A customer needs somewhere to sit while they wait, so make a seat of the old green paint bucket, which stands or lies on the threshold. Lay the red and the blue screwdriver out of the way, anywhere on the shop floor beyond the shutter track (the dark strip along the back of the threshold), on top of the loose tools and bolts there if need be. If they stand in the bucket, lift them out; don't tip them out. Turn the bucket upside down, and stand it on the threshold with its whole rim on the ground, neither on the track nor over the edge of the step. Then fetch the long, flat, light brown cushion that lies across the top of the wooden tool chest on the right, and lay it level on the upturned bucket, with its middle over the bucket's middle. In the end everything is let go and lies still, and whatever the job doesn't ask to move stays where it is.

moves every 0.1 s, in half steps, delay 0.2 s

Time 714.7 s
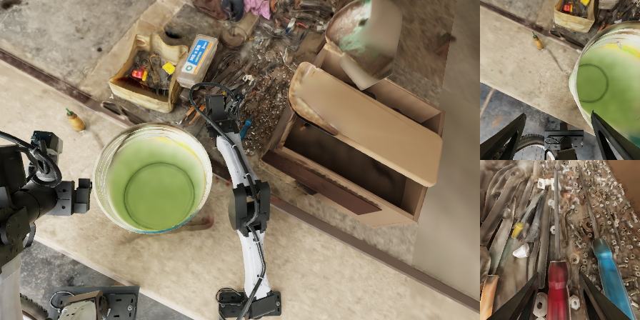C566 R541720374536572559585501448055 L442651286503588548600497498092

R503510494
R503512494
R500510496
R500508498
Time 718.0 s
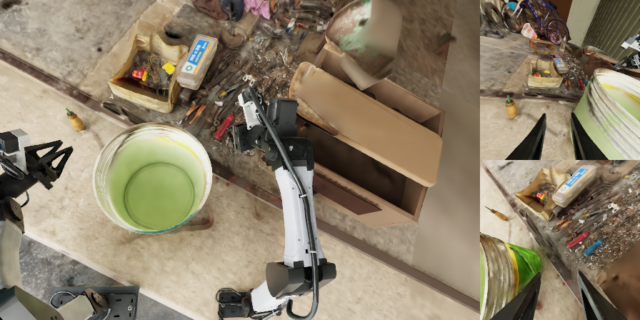C566 R534664334461577551588515546050 L431671315560514579579472445031

R419406444533446513500 L533534493498520482490
R424424455529456511500 L531534493497520484489
R429438465525462510500 L529534491495518484493
R431458482521470510500 L527532490493518485490
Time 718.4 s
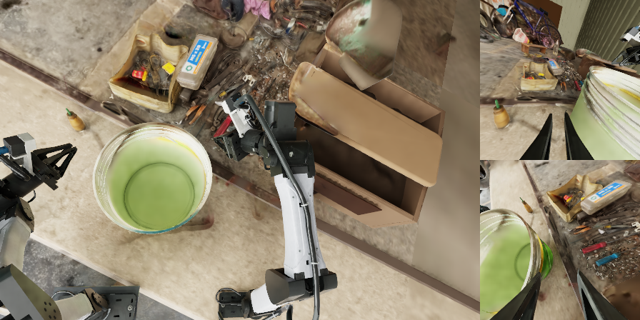C566 R523657326446572543572514568050 L433674316566506575573473438013

R430474496519476510500 L527532490491516485494
R440488500513482509500 L527530492493516487500
R452506502505486507500 L525530492493514487500
R472510499501490506500 L523530492491514487500
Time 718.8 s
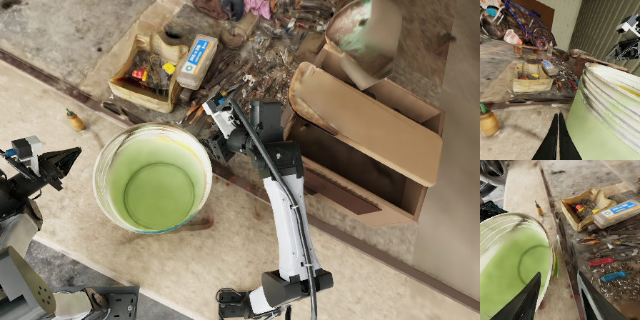C566 R513654325439567542563509577050 L436678316571502570568474432000

R484506497500492504500 L523530492489514487500
R491494493502494504500 L523528492489512489500
R491488493503494506500 L521528494489512489500
R491488493503494506500 L517522494491510491500
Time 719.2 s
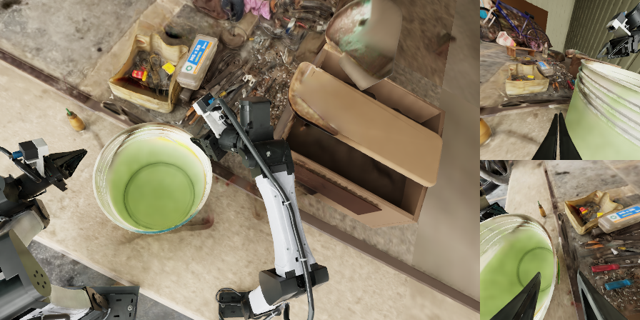C566 R509657326438567540560509579050 L439680315575499566564476427000

R491488493503494506500 L511520495489506491500
R493488491502494504500 L509514495489504493500
R495488493 L509510495492504495500
R497488494 L509506495
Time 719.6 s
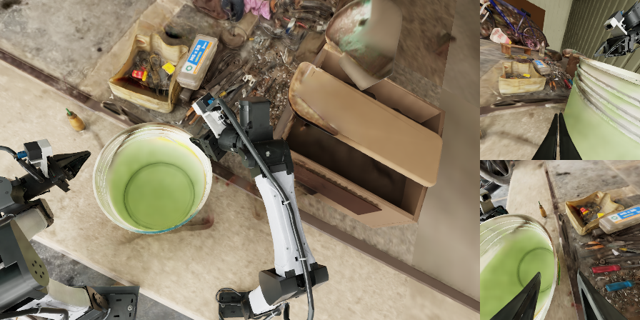C566 R508657326437566540560509580050 L440682315577498564561473426000

R498490496 L507504495
R500492496 L506506497
R500492498 L504504498
R500492498 L502504498
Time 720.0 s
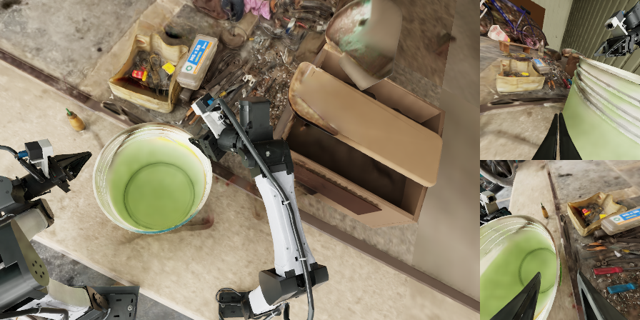C566 R508657326435566539558510581050 L441683315578499563560471425000

R500492498
R502492500
R502492500
R502492500
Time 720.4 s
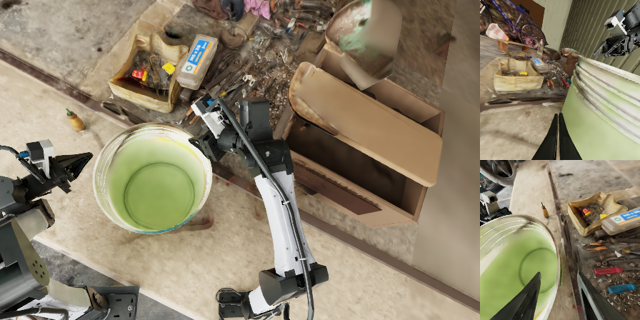C566 R507657326435566538558510581050 L441683315578499562559470425000

R502492500
R502492500
R502492500
R502492500
R502492500
R502492500
R502494500
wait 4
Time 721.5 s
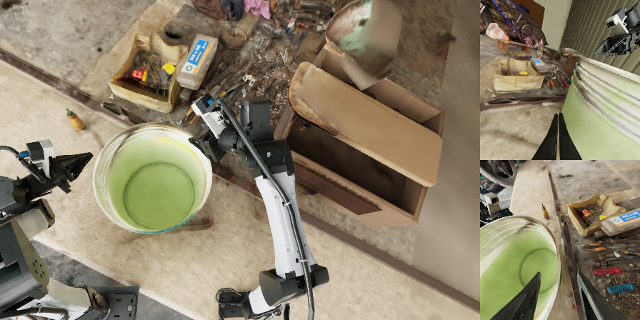C566 R507656325435565539558510581050 L441683315578499562559470425000

R487518507500498500500
R473532514500494500500
R458552516498490500500
R452574516492486497500
R452592520488488497500
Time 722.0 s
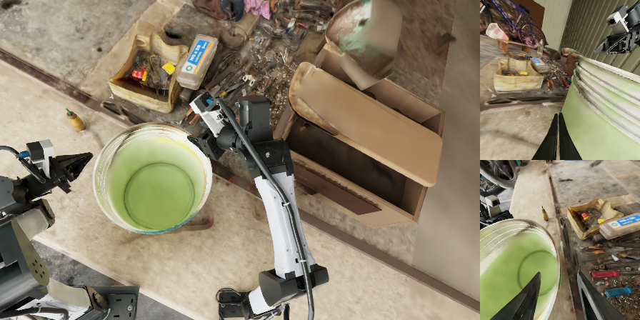C566 R506654326434563540557508582050 L441683315578499562559470425000

R454602524484492497500
R458596518484494497500
R462590515484498497500
R475580510484500497500
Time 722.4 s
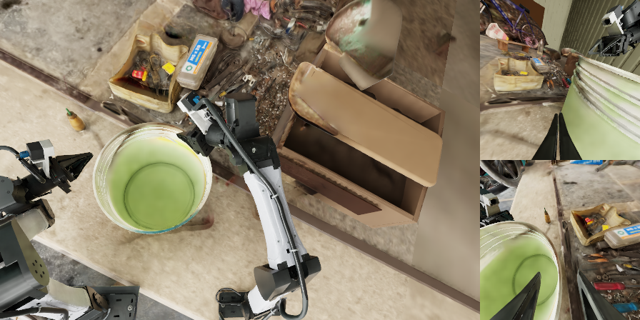C566 R500658329432562539553505585050 L441683315578499562559470425000

R485572507482502496500
R493566505482502494460
R495564506484502495460
R495562506484502495472
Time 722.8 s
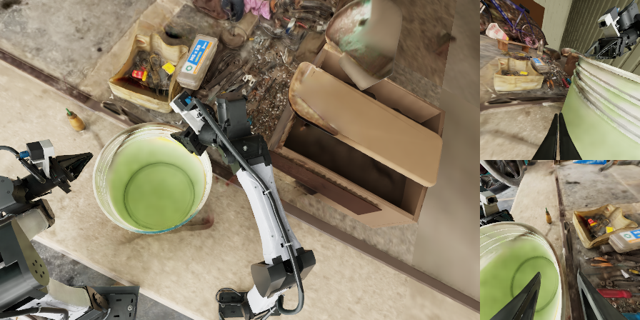C566 R495661330430561538551505586040 L441683315578499562559470425000

R495560506484502497489
R495558506486502495500
R497558506486502495500
R497558506486502495500
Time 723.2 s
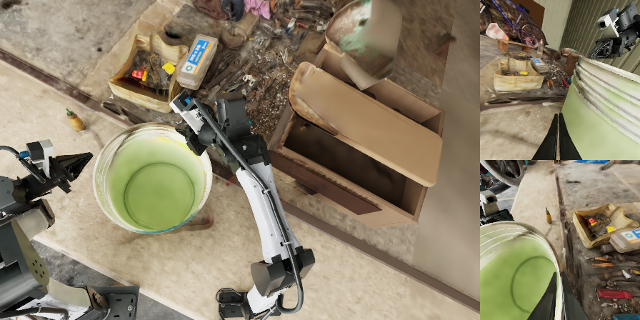C566 R495662330430561537550505586005 L441683315578499562559470425000

R497558506486502495496
R497556506486502495496
R497558506486502495496
R497556506486502495496
R497558506486502495496
R497556506486502495496
R497558506486502495496
R497556506486502495496
R497556506486502495540
R497556506486502495540
R498552504486502495525
R498522500494502499500
R500504498
R500504498
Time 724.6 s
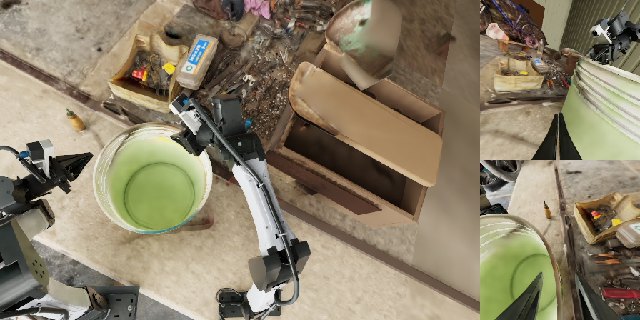C566 R495668331432565534552509585045 L441683315578499562559470425000

R500504496
R511506491495504491500
R519506488489510485500
R528504484486516479500
R532500485484518474500
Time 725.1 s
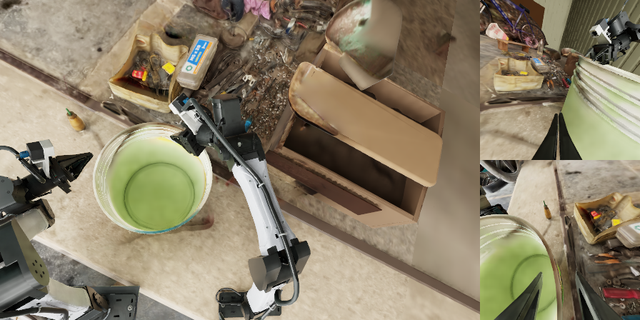C566 R495669331433566534553510585045 L441683315578499562559470425000

R527494492488518477500
R524488500494516479500
R518482506499512488500
R509476509506508497500
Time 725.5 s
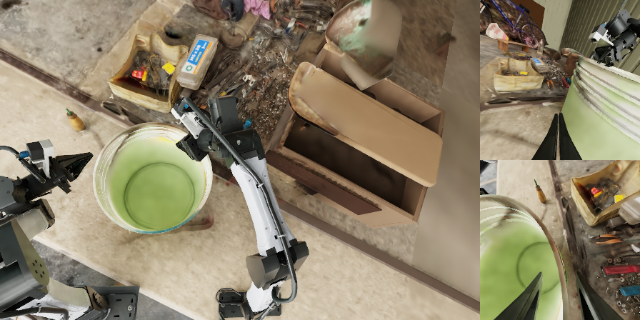C566 R500672327444578530560512579045 L441683315578499562559470425000

R505472511508504501500
R503472508508502501500
R501472506508500503500
R501472506508500503500
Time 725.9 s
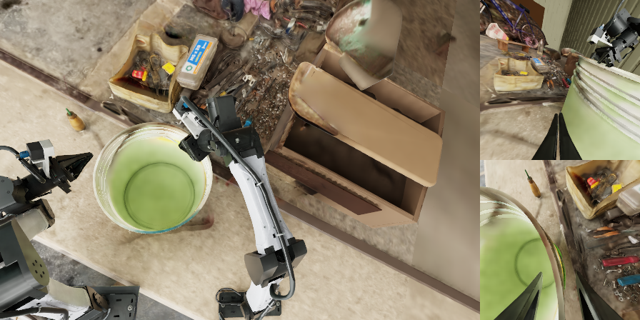C566 R502673327451582529564511576045 L441683315578499562559470425000

R500474504508500503500
R500478504506500503500
R502484502
R502486500
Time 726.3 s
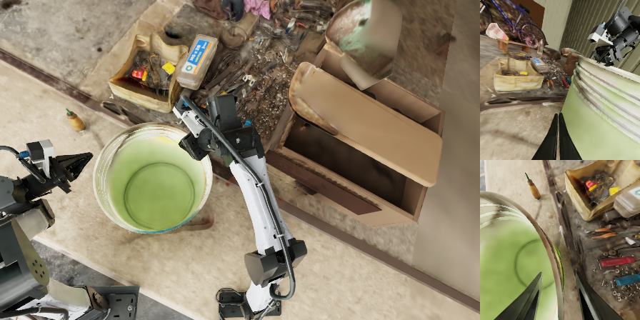C566 R502672327451581531564510576045 L441683315578499562559470425000

R502494498
R500494498
R500494498
R500494498
R502494498
R500494498
R500494498
R500494498
R500494498
R500494498
R498494498
R500494498
R500494498
R500494498
R498496498
hold
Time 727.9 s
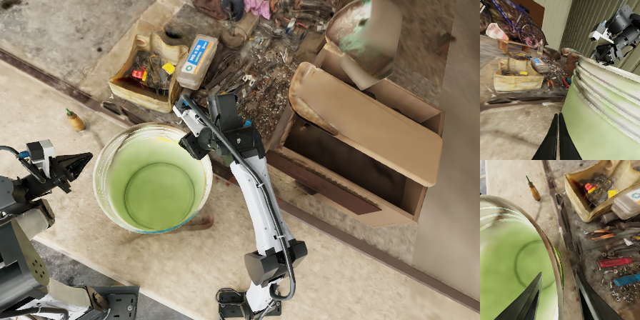C566 R502671328450581532564510576045 L441683315578499562559470425000

hold
hold
hold
R500504500500500500460
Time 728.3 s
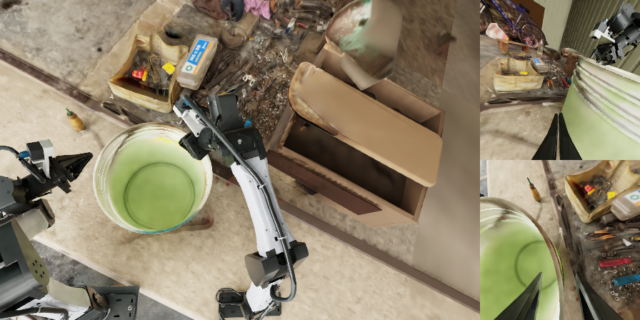C566 R502669327450580532564509576045 L441683315578499562559470425000

R500504500500500500460
R500504500500500500479
R500504498498500500493
R500504498498500500493
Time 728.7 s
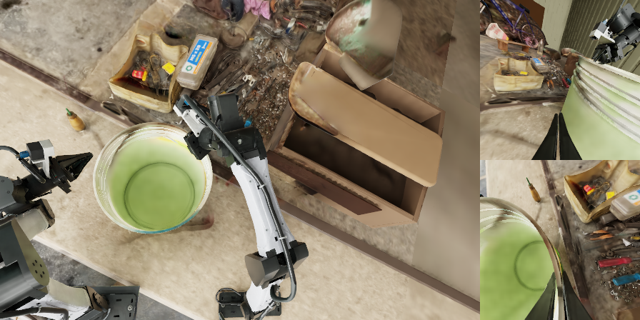C566 R502669328450580533564509576008 L441683315578499562559470425000

R498504500498500500493
R498504498
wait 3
R486466483503498506493
R471430465509498513493
R467396445515498511493
R465366426519498514493
R474350411523498512493
R483336406529500513493
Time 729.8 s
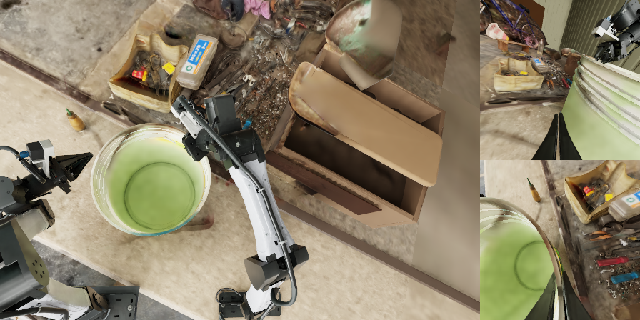C566 R500667325453581535565505576008 L441683315578499562559470425000

R491332405537502509493
R503338400542504506493
R502356412544502502493
R499380428545498496493
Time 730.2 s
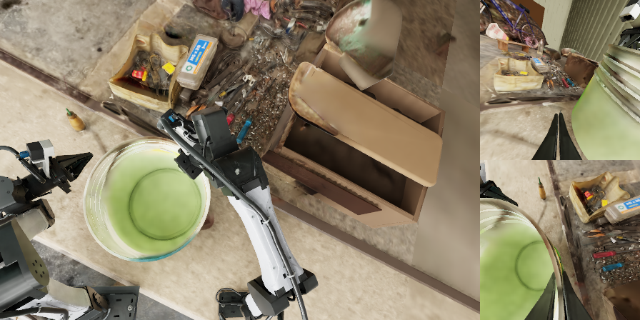C566 R499654311459581541562492578008 L441683315578499562559470425000

R488404459543492492493
R484420482541488490493
R484422497541484490493
R484412499545480494493
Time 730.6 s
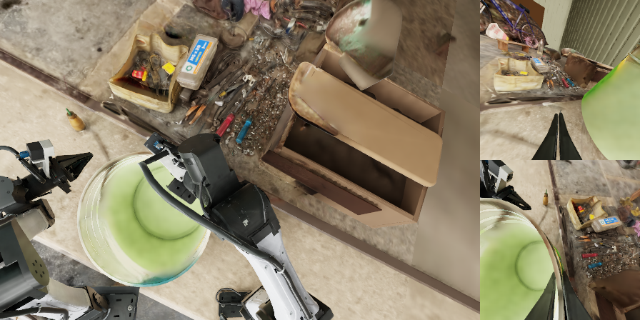C566 R498641300461576553556474579008 L441683315578499562559470425000

R484406497549476496493
R485402493550474501493
R491404485552472501493
R504410476550472499493
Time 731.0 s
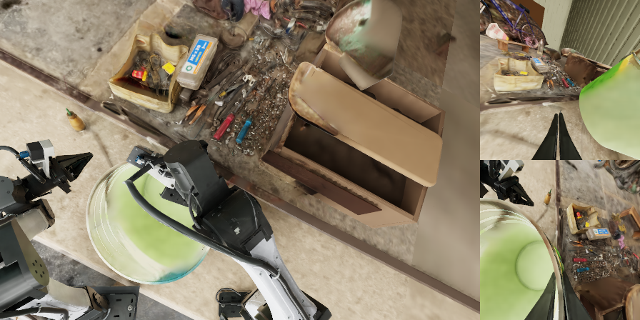C566 R495640299463574557541458581008 L441683315578499562559470425000

R513416471551472497493
R515418473552472499493
R515422473554472499493
R517426471554472499493
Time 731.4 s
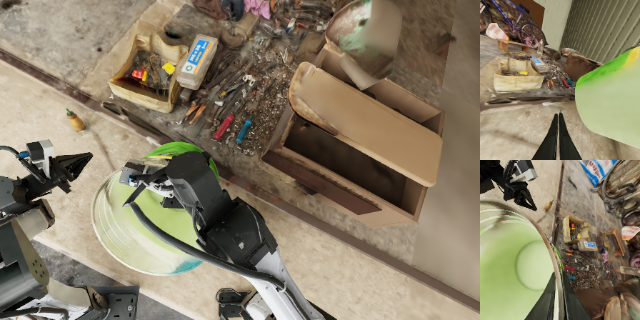C566 R492636298456566562526443578008 L441683315578499562559470425000

R519434470558478497493
R519440472560486498493
R513448469562494498493
R513454467562502500493
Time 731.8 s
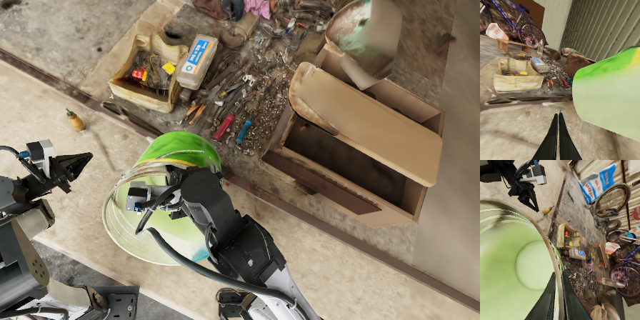C566 R493637294448554566510427568008 L441683315578499562559470425000

R512464461562508500493
R514468459560514500493
R514468455558518499493
R518466455558520501493
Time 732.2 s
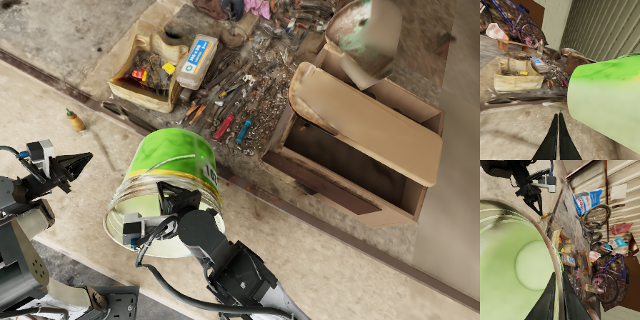C566 R489643285443541571503414552008 L441683315578499562559470425000

R526462458554522503493
R530464463550524505493
R534462475544526504493
R534460485538526503493
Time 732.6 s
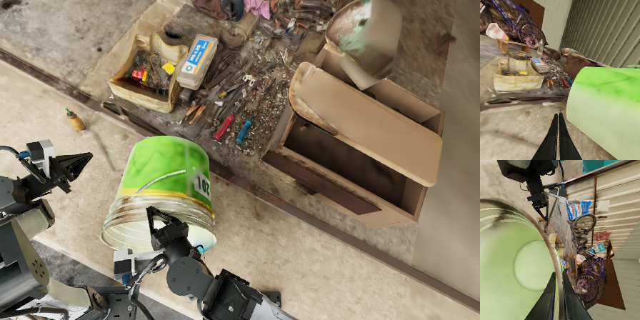C566 R485651274442528576499406534008 L441683315578499562559470425000

R536448499530524505493
R537440511524524506493
R538436520521524508493
R538434520519522508493
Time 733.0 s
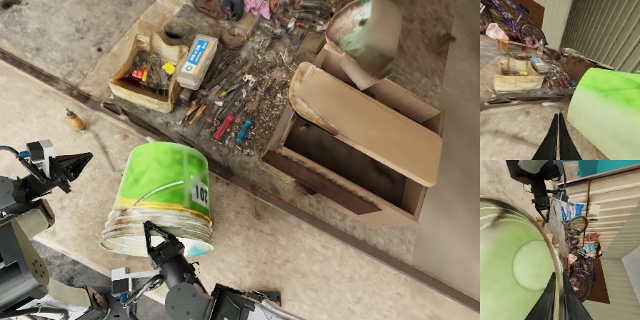C566 R484655268442520579499403524008 L441683315578499562559470425000

R536434519519522508493
R535434517519520508493
R531438517517518508493
R525446512513514507493
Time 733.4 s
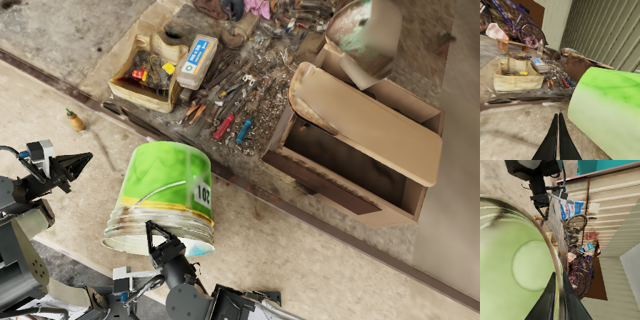C566 R485655268444519580499403523008 L441683315578499562559470425000

R515462509508510505493
R505474507504506502493
R498478502
R494480499501498506493
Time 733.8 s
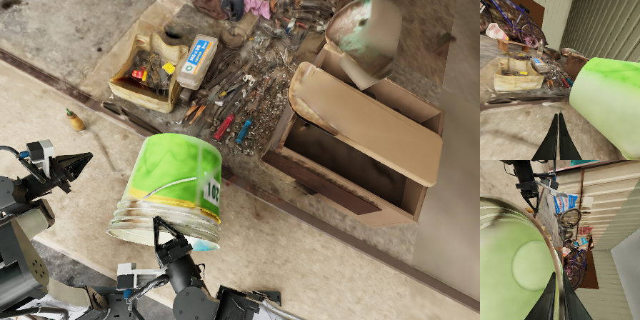C566 R489649270450513586501401515008 L441683315578499562559470425000

R492486499
R492496497
R492500497
R494504497
